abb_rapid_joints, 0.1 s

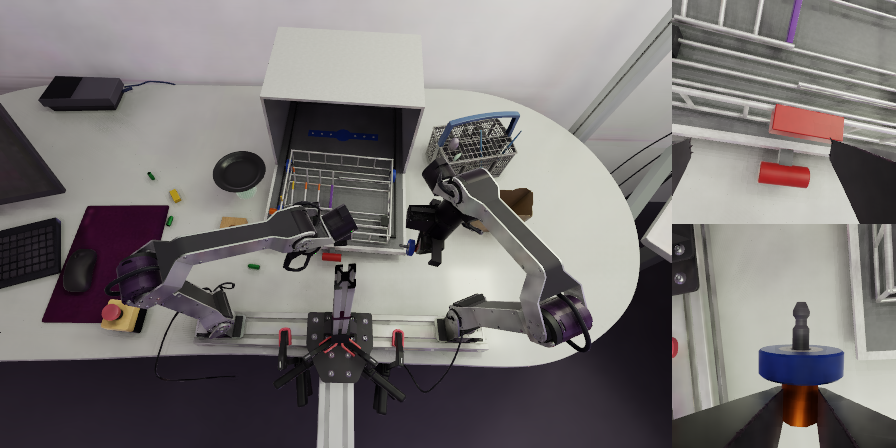R joints 23 71 59 -76 -14 -58, 161 -184 169, -8 22 -97, 98 -15 -11, 17. L joints -64 82 61 -54 -24 -67, 196 59 163, 48 -4 -87, 6 -99 8, 77. Camera -188 14 920, 48 0 -88, 2 -100 1
T_ROB_R: MoveAbsJ [22.8,71.4,59.0,-76.4,-13.9,-58.1], vmax, fine, tool0;
T_ROB_R: g_MoveTo 16.7;
T_ROB_L: MoveAbsJ [-63.9,81.9,60.8,-53.9,-23.9,-67.5], vmax, fine, tool0;
T_ROB_L: g_MoveTo 77.3;

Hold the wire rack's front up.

T_ROB_R: MoveAbsJ [18.3,77.5,59.6,-73.5,-11.6,-64.2], vmax, fine, tool0;
T_ROB_R: g_MoveTo 0.0;
T_ROB_L: MoveAbsJ [-68.2,88.2,64.3,-52.4,-27.7,-63.4], vmax, fine, tool0;
T_ROB_L: g_MoveTo 78.3;
